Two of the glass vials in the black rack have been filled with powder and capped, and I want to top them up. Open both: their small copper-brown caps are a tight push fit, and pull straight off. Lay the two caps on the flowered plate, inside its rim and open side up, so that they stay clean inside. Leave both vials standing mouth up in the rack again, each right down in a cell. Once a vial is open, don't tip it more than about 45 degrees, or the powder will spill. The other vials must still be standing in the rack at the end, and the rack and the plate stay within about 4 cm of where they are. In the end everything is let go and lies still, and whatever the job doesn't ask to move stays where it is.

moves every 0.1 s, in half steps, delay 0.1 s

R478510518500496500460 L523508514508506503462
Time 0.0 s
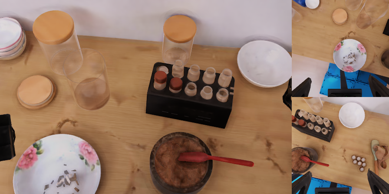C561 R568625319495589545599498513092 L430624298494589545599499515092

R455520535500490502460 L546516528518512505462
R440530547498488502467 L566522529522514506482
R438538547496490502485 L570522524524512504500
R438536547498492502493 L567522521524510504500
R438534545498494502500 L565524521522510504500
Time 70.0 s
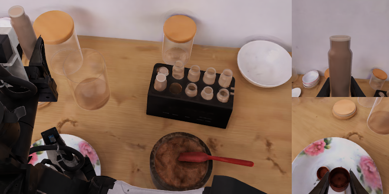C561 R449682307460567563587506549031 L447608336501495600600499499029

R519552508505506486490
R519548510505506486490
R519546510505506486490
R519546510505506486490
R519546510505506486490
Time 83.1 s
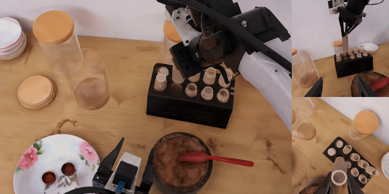C561 R515644352477586546586496551023 L492649306534498594593514466054

R502532502496490498490
R502534504494494500490
R502536504492494499490
R504538504492496499490
R502542504490496499490
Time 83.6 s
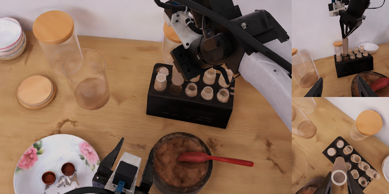C561 R515646352475586545584496554023 L491649306534498594593514467054

R502544504490496497490
R502540504492496497490
R502538504492496497490
R502536504492496497490
R502534504492496497490
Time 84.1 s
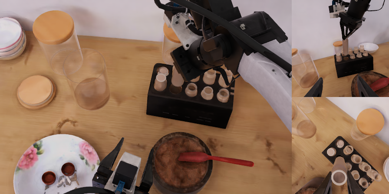C561 R515648352475586544584497554023 L491649306534498594593514467054

R502534504492496497490
R502534504492496497490
R502528502494498498490
R500516500
R500504500
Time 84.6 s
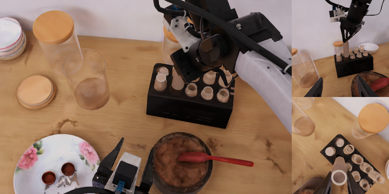C561 R516652353475588541583498555023 L491649306534498594593514467054

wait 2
R498508504498500500490
R496518506
R496524506494500500490
R498524502494500500490
R500522502494500498490
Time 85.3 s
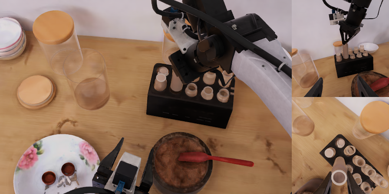C561 R515655354475588539583499556023 L491649306534498594593514467054

R500518500
R500516502494500498490
R500518500
R500514502
R500504500
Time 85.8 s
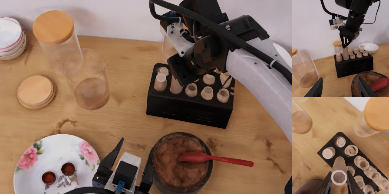C561 R515659354476590536583499556023 L491649306534498594593514467054

hold
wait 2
R500526500
R500554500498500498490
R500570496
R502568496
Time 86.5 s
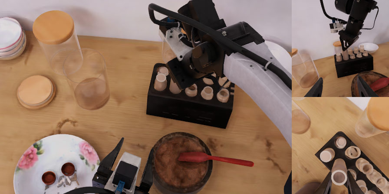C561 R514664355476590536583500556023 L491649306534498594593514467054

R502556496
R502542496
R502522496498502496516
R502510498500500496516
R502502498500500496511
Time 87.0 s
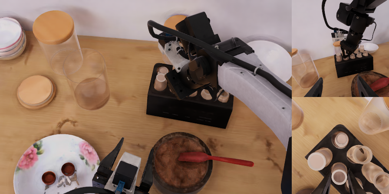C561 R515674354476591535583500556032 L491649306534498594593514467054

R502502498
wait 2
R500456502506502500500
R496408506510500503500
R498386502512500503500
R498374504516500505500
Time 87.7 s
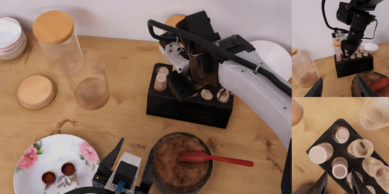C561 R515671352478592532583501556038 L491649306534498594593514467054

R510392477512500503500
R517402465512500503500
R517410465514502505500
R517424465514500505500
R517446463508500503500
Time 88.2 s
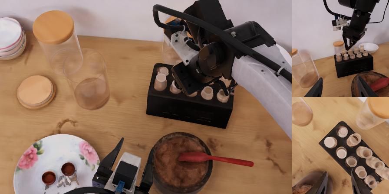C561 R518658348477591533583500556038 L491649306534498594593514467054

R517462463
R515468469
R514468473
R512466475
R512464475
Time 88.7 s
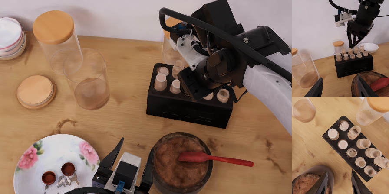C561 R520655342477592533583500556038 L491649306534498594593514467054

R512466475
R512466477504500500500
R510470481
R507472489506500500500
R505470492508502503500
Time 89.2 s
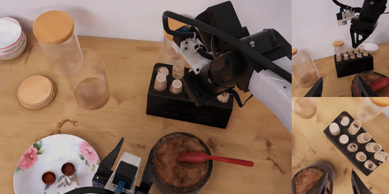C561 R521654339478592532583500556038 L491649306534498594593514467054

R505470492508502503500
R505472492508502503500
R505472492508502503500
R504478494
R502488498
hold
